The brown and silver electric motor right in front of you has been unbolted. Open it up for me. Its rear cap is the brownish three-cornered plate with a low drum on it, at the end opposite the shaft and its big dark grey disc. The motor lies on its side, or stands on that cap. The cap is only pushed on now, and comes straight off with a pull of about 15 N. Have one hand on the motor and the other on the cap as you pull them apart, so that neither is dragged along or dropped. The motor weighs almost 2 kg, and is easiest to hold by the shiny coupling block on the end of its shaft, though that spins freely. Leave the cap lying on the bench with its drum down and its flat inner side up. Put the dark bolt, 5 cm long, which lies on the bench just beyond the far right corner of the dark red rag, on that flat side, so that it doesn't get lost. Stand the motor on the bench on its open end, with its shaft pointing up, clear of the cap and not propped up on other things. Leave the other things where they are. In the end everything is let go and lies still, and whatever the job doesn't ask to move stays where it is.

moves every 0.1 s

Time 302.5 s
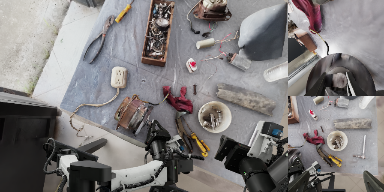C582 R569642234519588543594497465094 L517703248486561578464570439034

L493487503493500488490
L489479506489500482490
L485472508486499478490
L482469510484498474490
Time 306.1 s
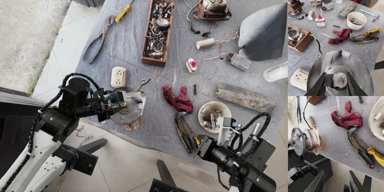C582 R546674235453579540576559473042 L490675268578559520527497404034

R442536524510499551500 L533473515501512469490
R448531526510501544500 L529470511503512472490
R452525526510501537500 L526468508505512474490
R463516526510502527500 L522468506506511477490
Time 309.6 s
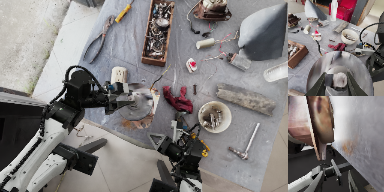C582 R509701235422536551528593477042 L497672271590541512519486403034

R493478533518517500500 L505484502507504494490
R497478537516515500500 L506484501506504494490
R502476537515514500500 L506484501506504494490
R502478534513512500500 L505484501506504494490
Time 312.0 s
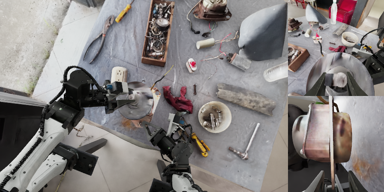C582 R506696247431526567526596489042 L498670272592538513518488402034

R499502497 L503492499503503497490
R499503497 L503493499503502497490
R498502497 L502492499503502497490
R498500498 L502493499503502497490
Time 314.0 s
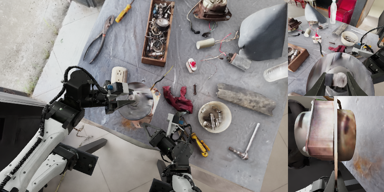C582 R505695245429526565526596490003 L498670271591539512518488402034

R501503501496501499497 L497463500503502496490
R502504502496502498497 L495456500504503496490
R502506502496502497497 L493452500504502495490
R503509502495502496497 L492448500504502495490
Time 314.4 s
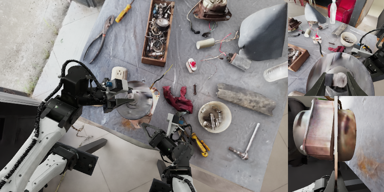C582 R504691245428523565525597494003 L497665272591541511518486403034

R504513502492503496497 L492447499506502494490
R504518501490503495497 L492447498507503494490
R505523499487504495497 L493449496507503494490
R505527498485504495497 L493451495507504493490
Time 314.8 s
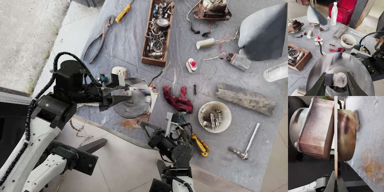C582 R503687246427521565528596500003 L495658273590542511519485403034

R506531498483505495497 L494456495508504493490
R507529499483506497497 L495460495508504493490
R503504503496503497497 L498474494505504495490
R501488507504501498497 L499492493500504497490
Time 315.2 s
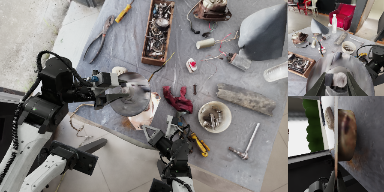C582 R505700243432540561531592474003 L494645273593535513517493402034

R500480510508500499497 L498504494497503499490
R499478512510499499497 L498508497497501501490
R499478513511499499497 L498508498
R499478513511499499497 L498507498
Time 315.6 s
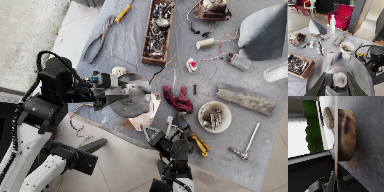C582 R505700243433541561531591472003 L494645273593535512515492402034

R499478513511499499497 L498507499
R499479513511499499497 L498506499
R499480512511499500497 L498505499
R499483509509499500497 L499505499
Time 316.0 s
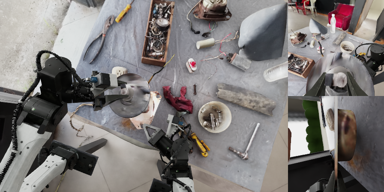C582 R505698245433540562532592475003 L494645273593535512516492402034

R499486506508499500497 L500505498
R499489504506499500497 L501504498
R499491503505499500497 L501504498
R499495502503499500497 L501504498
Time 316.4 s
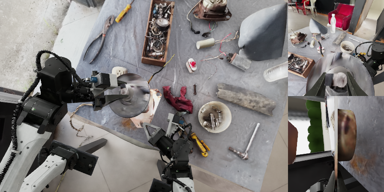C582 R505695246433537564532593480003 L494645273593535512516492402034

R499498500 L501504498
L501504498
L501503498
R499501499
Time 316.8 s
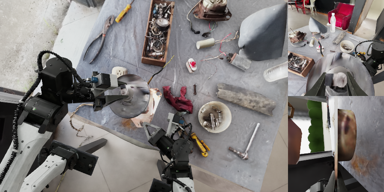C582 R505695246433536565532593482003 L494646273593536512516491402034

R499501499
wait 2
R499501499
R499501499
R499501499
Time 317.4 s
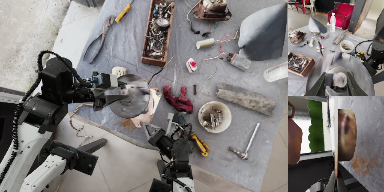C582 R505694246432536564532593482003 L494646273593536512516491402034

R500502499
R500502499
R500502499
R500504499499500501497 L497500501
R500505499499499501497 L494502503
R501510500498498503497 L485507507500499501490
R501515500497496504497 L477511511
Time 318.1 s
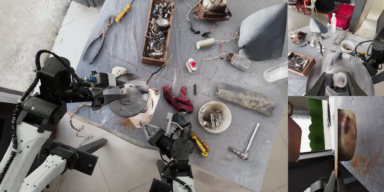C582 R504695246431535563532593483003 L493646273593535512516492402034

R503519502497495506497 L467518515500498503490
R503518502499494507497 L462524517500498504490
R502513503500494506508 L461528517498500505490
R501509501501494504500 L461530516497501504490
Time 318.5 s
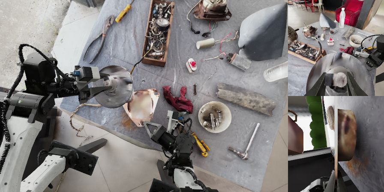C582 R506702247426534558527594480003 L478653282589540523526497403034

R501510497497496499514 L462527513496502503490
R501511495495498496500 L463519511497503501490
R502517492491499493500 L465512509498504500490
R504523488486500492493 L466511507497504499490
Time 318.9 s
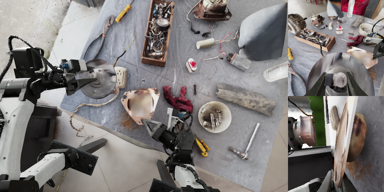C582 R506701249425534557531594485015 L464662290584547528530503405034

R505529487483502490500 L468513504495504497490
R507534486481503489500 L471517500492504496490
R508536485480504489509 L478520495490504495490
R508536485481504489509 L484521491489504494490
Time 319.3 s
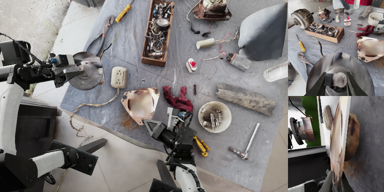C582 R507703249428543554538590480016 L451669298580551532531511406034

R507532485483504492515 L492521486488504492490
R506527485486503494510 L497521484487503491490
R508522483487503495511 L503522481486503490490
R511519482487503495507 L507525480486503489490
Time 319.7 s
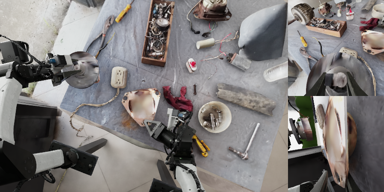C582 R507706248429548552542588477032 L447674300578552533531514406034

R517514478486504494500 L509525478485503488490
R522511474485504493500 L509524477484503488490
R522499473484504493500 L510517476484503488490
R519490471483502495500 L510510476485503488490
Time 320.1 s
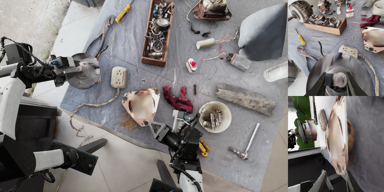C582 R513700247434551555547585478034 L447679300579552533530513406034

R522488481483501491500 L509507477485503488490
R527493488481500487500 L510507476485503488490
R538508504478498477510 L510507476484503488490
R550521515477498467510 L510507476484502488490
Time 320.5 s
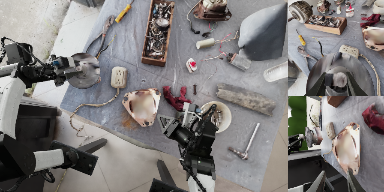C582 R522685255442559557560577482041 L447680300579553532529515405034

R559533523474496461509 L510505476484502488490
R563540522472494457500 L510501475484501488490
R566539520470490456500 L511496477485501488490
R568537518469487455500 L512493478486501488490
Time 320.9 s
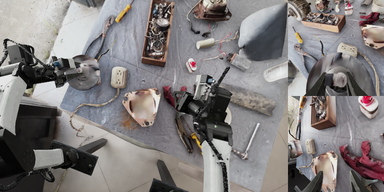C582 R537685274465578551584550482046 L447682299579553531529512405034

R564541511467486458500 L512493479487501488490
R560547502465486461500 L512492481488501488490
R548555488466489469500 L511492482488500488490
R537558480467491476500 L511492485490500489490
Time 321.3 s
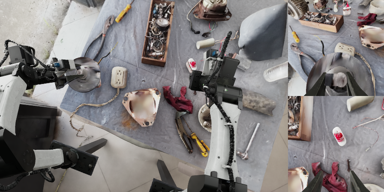C582 R555690291494592539599510492046 L447683297580553528528508404034

R524555469471495484500 L510491487491500489490
R515549468475498490500 L509490490494500490490
R509540466478500494500 L508489493496500490490
R506534467480502496500 L507489496497500491490
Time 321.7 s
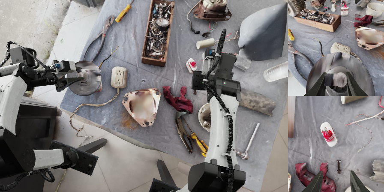C582 R558695291502595532600499496046 L448684295580554525528502404034

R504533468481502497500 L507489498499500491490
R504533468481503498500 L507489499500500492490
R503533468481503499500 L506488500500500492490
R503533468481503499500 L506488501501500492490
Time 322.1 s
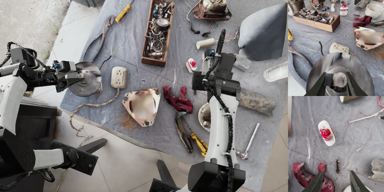C582 R559696291503595531600498497046 L448684294581554524528501404034

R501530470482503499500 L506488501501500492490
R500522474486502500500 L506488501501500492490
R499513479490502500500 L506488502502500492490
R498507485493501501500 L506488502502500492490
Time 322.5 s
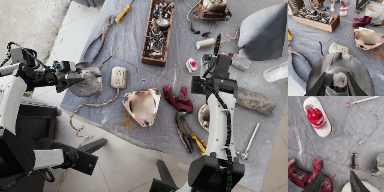C582 R560703286505598519600496496047 L448684294581554524529500404034

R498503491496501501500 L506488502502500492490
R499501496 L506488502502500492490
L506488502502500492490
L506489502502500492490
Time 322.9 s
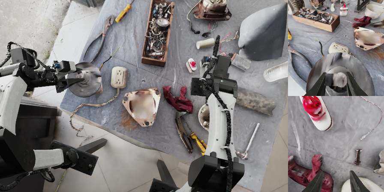C582 R560703284505599516600496496047 L448684294581554524529499404034

L506488502503500492490
L506488502503501492490
R505500501 L505490503504501493490
R511500502 L504492504504501494490
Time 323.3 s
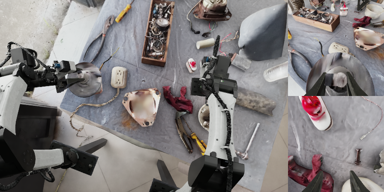C582 R560704284505599516600496495047 L448684294581554524529499404034

R526501503 L503496504504501495490
R539502505 L503499505505501496490
R540504509 L502502505505501497490
R533505512502496500500 L502505504505501498490
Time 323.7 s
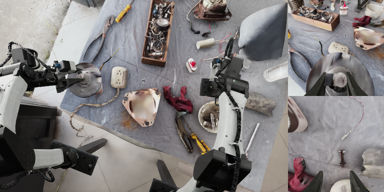C582 R571707283506599513599496490047 L448685294581554523529498404034

R517509512502494500500 L501509504505500498490
R506513512503494500500 L501513504505500499490
R501513510503495500500 L500517504505500500490
R500512510504496500500 L499517506505501500490
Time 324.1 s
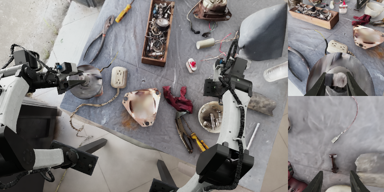C582 R575711283505599511600496491047 L448687292580555522529496404034

R500513509504496500500 L499516507505501500490
R500514508504496500500 L499516507505501500490
R500512509504496500500 L499517505504501500490
R500510509505496500500 L500518503503501500490
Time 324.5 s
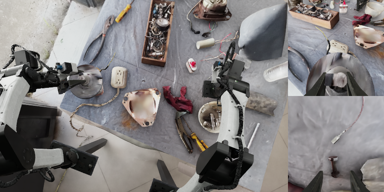C582 R574714282505599511600496491047 L448688293581554523529497404034

R500507510505496500500 L500518503
R500505510505496500500 L500518502
R500501511505496500500 L499518502
R500500511505496500500 L499518502
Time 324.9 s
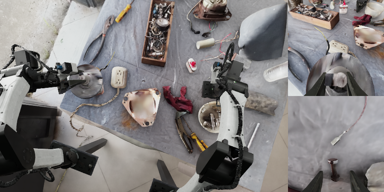C582 R574716282505599511600496492047 L448688293581554523529497404034

R500501510504496500500 L499518502
R499501510504496500500 L499518502
R499501508504497501500 L499518502
R499501506503498501500 L498518501
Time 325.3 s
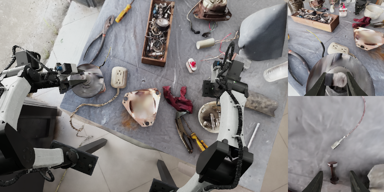C582 R575716284506599514600495494047 L449688293583550524528499404034

R499501504 L496518501499499504490
R498501502 L495517500498499506490
L494517500497499507490
L493517500496499508490
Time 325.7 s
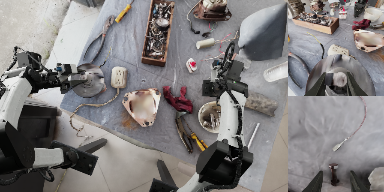C582 R574716285505599515600496495047 L450688294585547525528500404034

L493517500496499508490
L493517500496499508490
L493517500496499509490
L493517499496499509490
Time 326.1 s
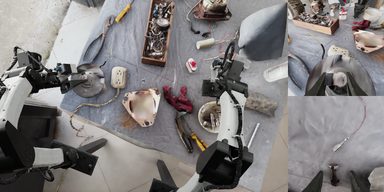C582 R574716285505599515600496495047 L450688294585546525528500404034

L493516499496499509490
L493517499496499509490
R498503500500500501487 L492516499496499509490
R497505499500500501487 L493516499496499509490
R498505499499500501460 L493516499496499509490
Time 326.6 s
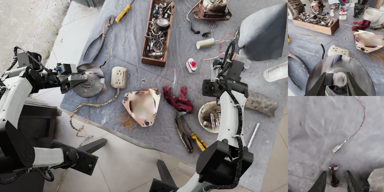C582 R574716285505598517600496495025 L450688294585546525528500404034

R498505497499500501465 L493516499496499509490
R497505496498500500484 L493516499496499509490
R497505495498500500487 L493516499496499509490
R498505495498500500487 L493516499496499509490
R498505495498500500487 L493516499496499509490
R498499495 L493515499496499509490
R498492495 L493513499496499509490
R495476495 L493509499496499509514
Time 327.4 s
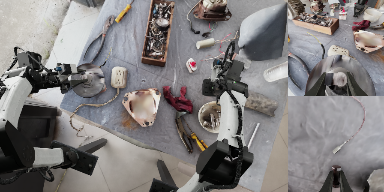C582 R574716286505598517600496495012 L450688294585546525528500404034

R493459494 L493505499496499509500
R479450492498500500490 L492504499496499509519
R467443492499500500490 L492501500498500509506
R446448486 L493500500499500509521
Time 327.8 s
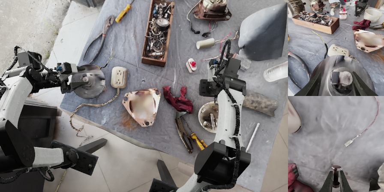C582 R568712284502599512600498497012 L450688294585546525528499404057

R433449482500502499490 L493499500498500509518
R425455477500503499490 L493493498498500509517
R425463475500504499490 L493487497497500509508
R428470473499506498490 L494476495496500508500
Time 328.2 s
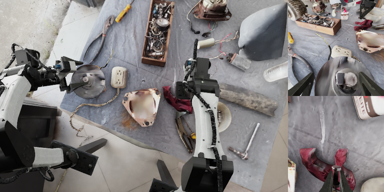C582 R541706279499600509600501502012 L449685297585546526529503404078

R431471473499507498490 L495468491495500508500
R434470477500508497490 L494463478494500508500
R436470476500508497490 L493461466493500508500
R447474477500508497490 L492464455493500507500
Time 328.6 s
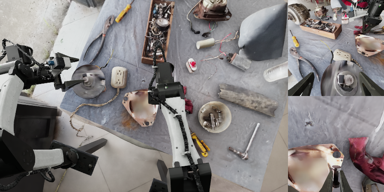C582 R518705274497600506600503502012 L448677296584546527529503404078

R457478478501508496490 L491468449494501508500
R473483483501508496490 L494478452493502507500
R483488487502508496490 L497484458493502507500
R495493492503507496490 L500491467493503507500
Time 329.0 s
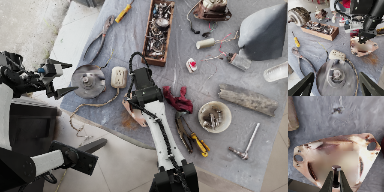C582 R502707268497600502600503500012 L446669288584546529531502405078

R502498495504506496490 L500495473494503507500
R506498500505505496490 L500497476494503508500
R506496503507504496490 L500497478495503508500
R506495503507503496490 L499498479495502508500
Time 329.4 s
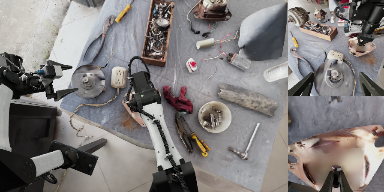C582 R501709265497600501600503497012 L446668287584546528530502405078

R507497502506502496490 L499498479495502508500
R507496502505502495490 L499498481494502507500
R507496502504502495490 L499501484493502506500
R506496502503502495490 L499504489493501504500
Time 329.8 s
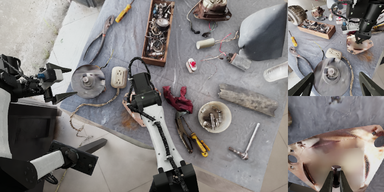C582 R502709265496600503600504497012 L446667283582551526529503404078

R506496502503502495490 L499504492495500502500
R507496502503502495490 L500502495497500501500
R507496502503502495490 L500500498
R507496502503502495490 L501500499
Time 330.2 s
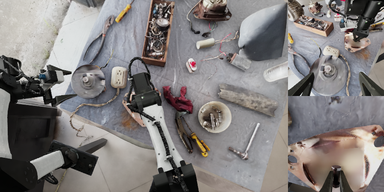C582 R502709265497600503600503497012 L446668282581554524529500404078

R506496502503502495490
R506496501503502495490
R506496501503502496490
R506496501503501496490
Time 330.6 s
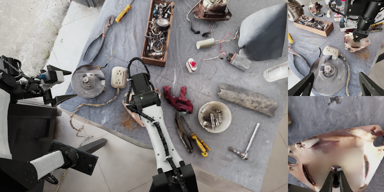C582 R502710265498600504600502496012 L446668282581554524529500404078

R506496501502501497490
R505496501502501497490
R505496501
R504496501
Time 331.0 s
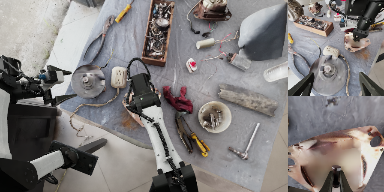C582 R502710266500600505600500495012 L446668282581554524529500404078

R503496500
R502497500
R500497500
R499497500
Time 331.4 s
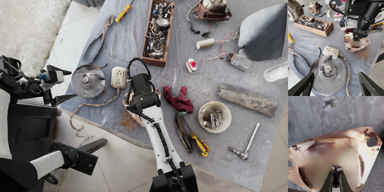C582 R503710266502600506600498495012 L446668282581554524529500404078

R499497500
R499497500
R499497500500500501516
R498497500500499501516
R498497500500499501513
R498497500
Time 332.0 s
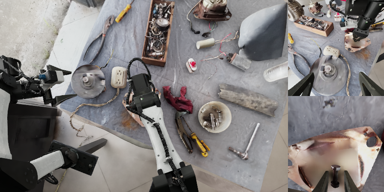C582 R503710266502600506600498495027 L445668282581554524529500404078

R499497500
R499497500
R499492500
R498488500
R501476499500500501509
R503465499500500501509
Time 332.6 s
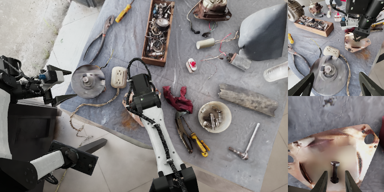C582 R503708265502600505600498495030 L446668282581553524529500404078

R514457496501500502509
R524454492
R542458483
R552462479497498501500
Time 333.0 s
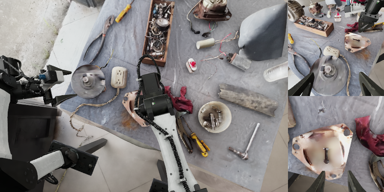C582 R512693264502600510600499493039 L446668282581553524529500404078

R551469477497497500500
R547476474495496501500
R531487477495495501500
R520495480494495502500
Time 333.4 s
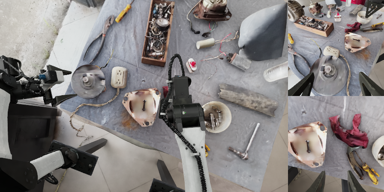C582 R528683260503599512600498491039 L446668282581553524529500404078

R506502486494495502500
R500504490495495502500
R497505493496497503500
R497505494496498503500
